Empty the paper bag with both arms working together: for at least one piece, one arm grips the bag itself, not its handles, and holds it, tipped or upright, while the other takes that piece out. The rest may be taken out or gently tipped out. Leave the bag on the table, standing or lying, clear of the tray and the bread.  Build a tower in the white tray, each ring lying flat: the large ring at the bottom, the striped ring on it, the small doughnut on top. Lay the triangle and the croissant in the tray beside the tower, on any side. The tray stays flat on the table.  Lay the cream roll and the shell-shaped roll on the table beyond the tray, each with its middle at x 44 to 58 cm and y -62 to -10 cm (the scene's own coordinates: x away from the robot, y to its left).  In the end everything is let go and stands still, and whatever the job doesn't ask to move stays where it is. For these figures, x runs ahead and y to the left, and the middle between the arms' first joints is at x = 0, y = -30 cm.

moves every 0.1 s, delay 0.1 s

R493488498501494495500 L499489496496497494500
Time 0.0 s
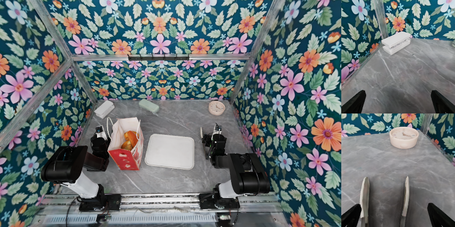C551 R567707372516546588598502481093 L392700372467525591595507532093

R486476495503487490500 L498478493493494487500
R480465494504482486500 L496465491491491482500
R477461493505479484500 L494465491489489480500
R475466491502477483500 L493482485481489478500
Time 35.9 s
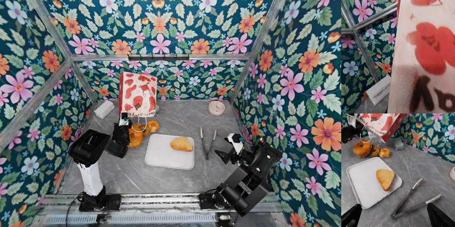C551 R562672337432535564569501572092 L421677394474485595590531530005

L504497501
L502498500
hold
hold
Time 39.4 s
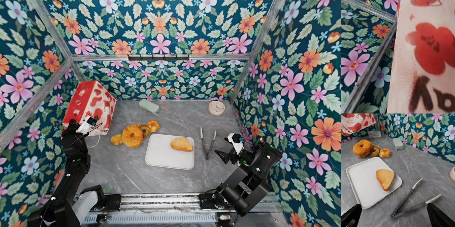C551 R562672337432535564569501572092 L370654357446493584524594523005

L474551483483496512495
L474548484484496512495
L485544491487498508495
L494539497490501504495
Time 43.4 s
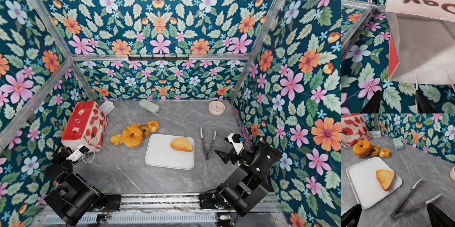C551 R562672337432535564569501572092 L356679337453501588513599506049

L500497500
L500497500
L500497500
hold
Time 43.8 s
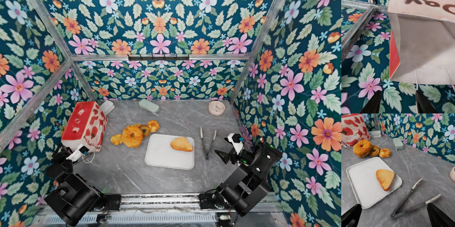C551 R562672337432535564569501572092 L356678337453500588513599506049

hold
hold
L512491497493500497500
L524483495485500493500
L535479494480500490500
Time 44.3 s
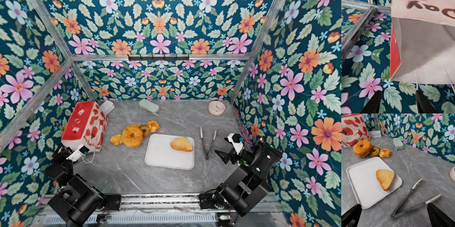C551 R562672337432535564569501572092 L360671336454497589508599507049

L535500494472497481500
L525530493469495475500
L531539489471492475500
L535536487476490478500
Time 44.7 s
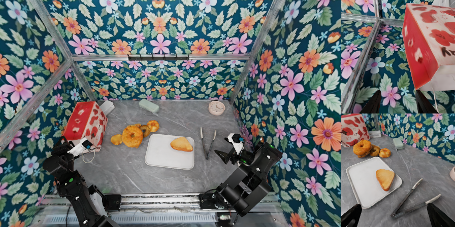C551 R562672337432535564569501572092 L371663338458512590517598495049

L537535487479488480500
L519528485483486485500
L513519485486482488500
L512513487488479489500
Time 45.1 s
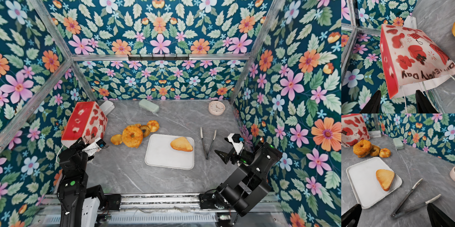C551 R562672337432535564569501572092 L385671338461534586534592479049

L526509493489482489500
L512506492492482492500
L504507494493479493500
L506507499494479493500
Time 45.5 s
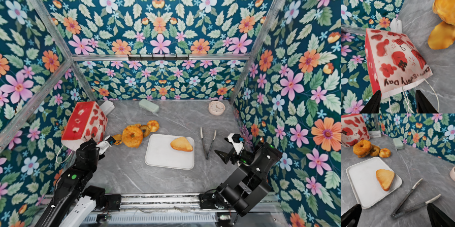C551 R562672337432535564569501572092 L397675339461547579545585472049

L521507507494483491500
L515505505496486493500
L513505505497485493500
L517506507496486492500
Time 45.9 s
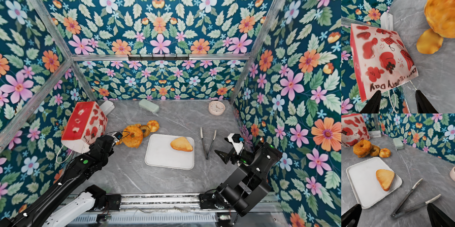C551 R562672337432535564569501572092 L405680343459557571556577470049

L526504513496487491500
L519506510495490494500
L518508508495490494500
L521507509495490492500
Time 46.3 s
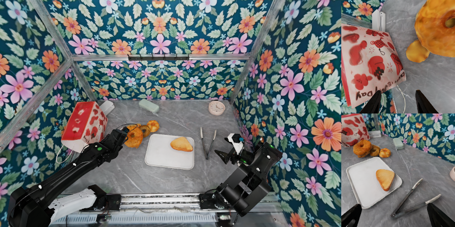C551 R562672337432535564569501572092 L414683348459564564565570471049

L531508514494491490500
L524509510494493493500
L523511507493493493500
L526511508492493492500
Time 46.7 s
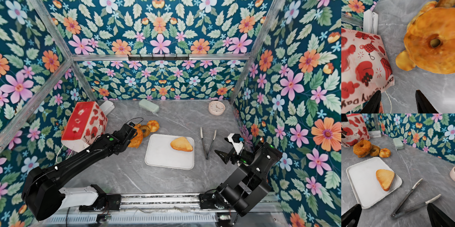C551 R562672337432535564569501572092 L424686354462571560574562474049

L533513512490493491500
L525512508491494494500
L523515506490494493500
L524517505490493493500
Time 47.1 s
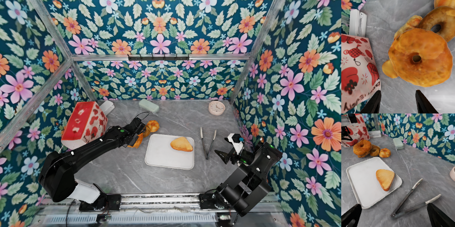C551 R562672337432535564569501572092 L434689360467578554582552476049

L528519508489494492500
L521517504490495495500
L513519498491496496525
L507520495492496497525
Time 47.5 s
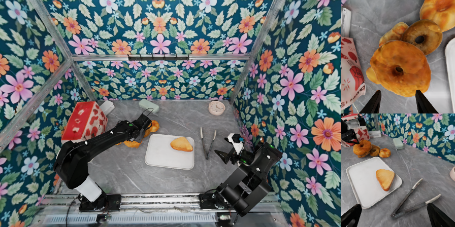C551 R562672337432535564569501572092 L442694364472584547588541478061

L505521496492497498514
L505520498493497498500
L504518499494498499500
L503514499495498499500
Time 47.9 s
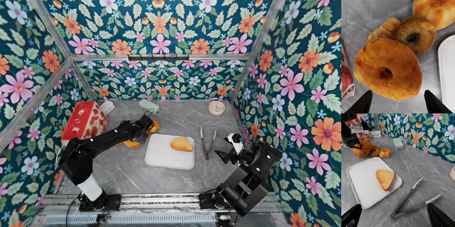C551 R562672337432535564569501572092 L445700364476587543591536479074

L501512499495499500500
L500512498495499500500
L500512498495499501500
L499513498494498501500
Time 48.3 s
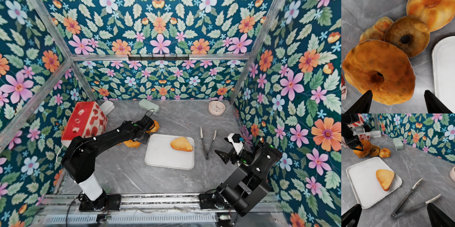C551 R562672337432535564569501572092 L447702365479588542593532479074

L497511498495498502500
L495508497495499503500
L494504498496499503500
L494503498496500503500
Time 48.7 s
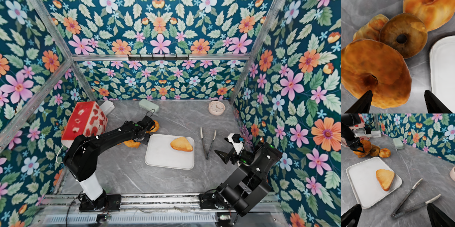C551 R562672337432535564569501572092 L448704365480589540593530480074

L494502498497500504500
L494502498497500504500
L494502497497500504500
L494502497497500504500
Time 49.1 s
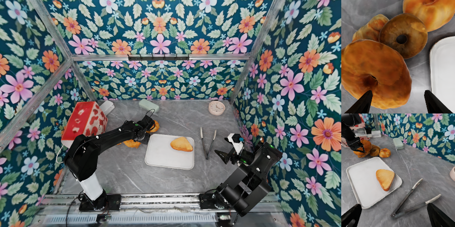C551 R562672337432535564569501572092 L448705365480590539593530480074

L494501497498500503500
L496500498
L497500499
hold
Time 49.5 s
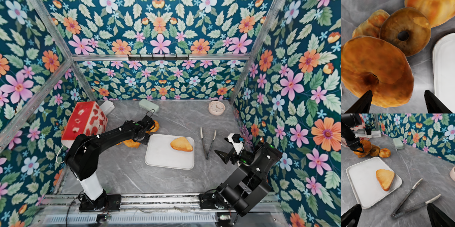C551 R562672337432535564569501572092 L447705364478590537593531480074

hold
hold
hold
hold
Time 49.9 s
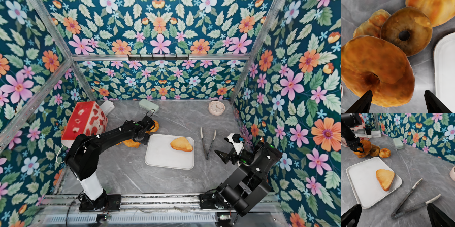C551 R562672337432535564569501572092 L446705364477590537593532480074

L498503502501501495500
L496506505501502489500
L496512506501502489500
L501512507501503490500
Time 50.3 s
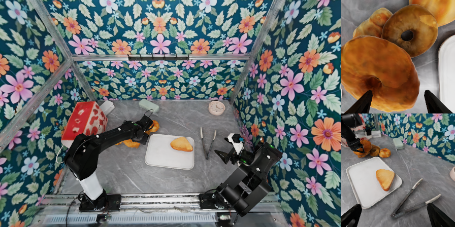C551 R562672337432535564569501572092 L442708365479591536593529480074

L509511509503503492500
L509514509502503493500
L507513505501502495500
L505511502500502496500
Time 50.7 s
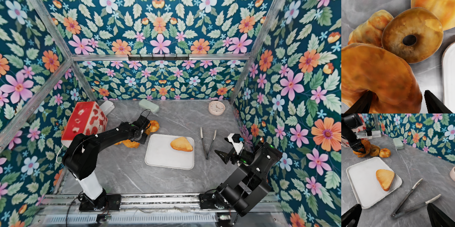C551 R562672337432535564569501572092 L443710368484590539594526480074

L505509500499502497495
L506507499499502497495
L505507498499501497490
L505507498498501497490
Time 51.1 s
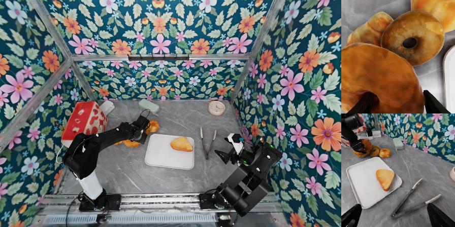C551 R562672337432535564569501572092 L443710369484590540594526479067

L504507497498501497490
L504507497498501498490
L503506497498501498490
L502505497498500499490
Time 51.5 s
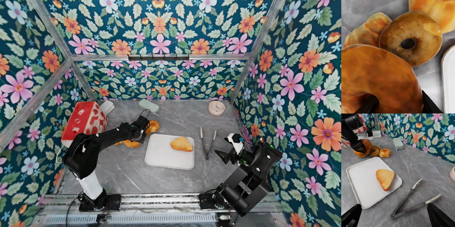C551 R562672337432535564569501572092 L444711369486590540595525479055

L502504497498500499490
L501503498499500499490
L501503498499500500495
L501503498499500500495
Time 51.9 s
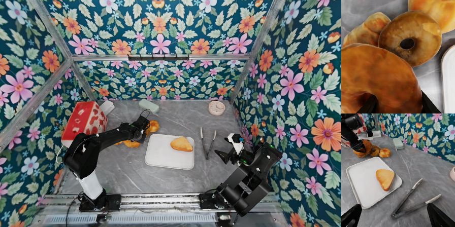C551 R562672337432535564569501572092 L444711369486590540595524479054

L506490494499500500495
L510477490499500500505
L513465487
L517454486
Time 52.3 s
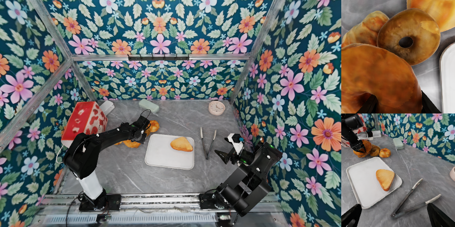C551 R562672337432535564569501572092 L446711366487592536595523477054

L511456494503498500500
L503462501505497500500
L496470503506497500500
L495471504507497500500
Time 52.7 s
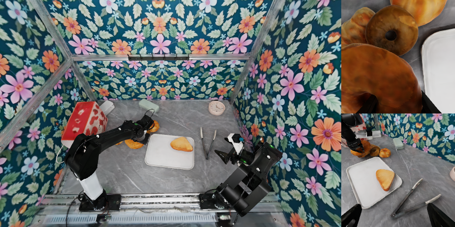C551 R562672337432535564569501572092 L450707363487594532594522475054

L497470507508498500500
L497470508508498500500
L497472508508498500500
L498480508507498501500
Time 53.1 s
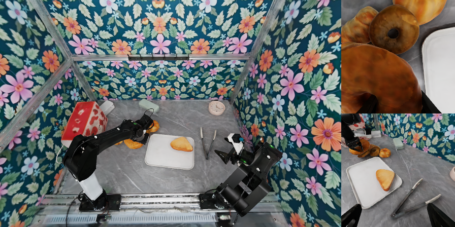C551 R562672337432535564569501572092 L450702364488593536595521477054

L497491504504499502500
L498500502
L499503500
L501503500
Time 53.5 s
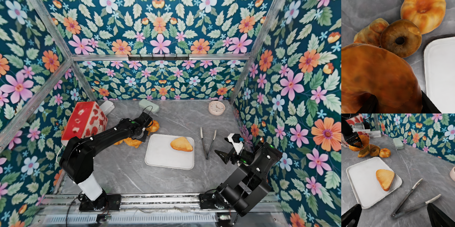C551 R562672337432535564569501572092 L449699365486591539595523479054

L501503500
L502503500
L501503500
L501503500
L501503500
L501503500
L501503500
L514503494496502500500
L528503488493504500500
L539502483490505500500
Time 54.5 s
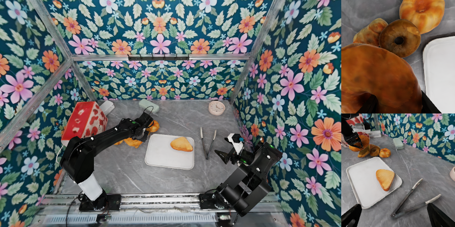C551 R562672337432535564569501572092 L452700364486591538594524476054

L541501478488505500500
L538502475486504501500
L534503473485503501500
L534505472484503502500
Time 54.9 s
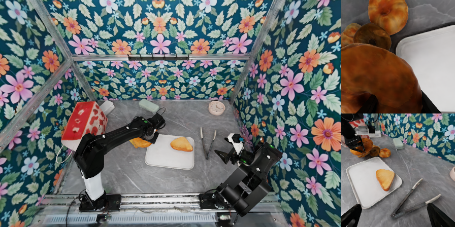C551 R562672337432535564569501572092 L468699360489594531592522467054

L533506471484503502500
L532506471484503503500
L527516472484503503500
L523526473483503503500
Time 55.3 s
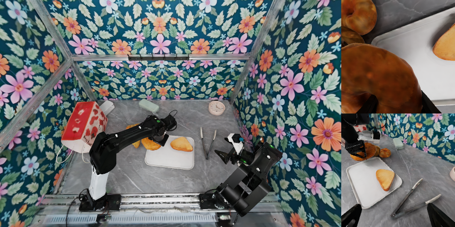C551 R562672337432535564569501572092 L482700356491597523589518459054

L516530475483503503500
L510532480485502503500
L506528484489501502500
L504523487491501501500
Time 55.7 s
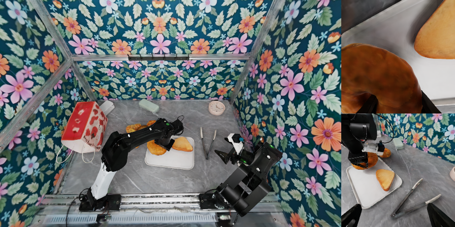C551 R562672337432535564569501572092 L487710351488599511587516454054

L503516490493501500500
L501516492495500500500
L499516493496500500500
L498518492496500501500
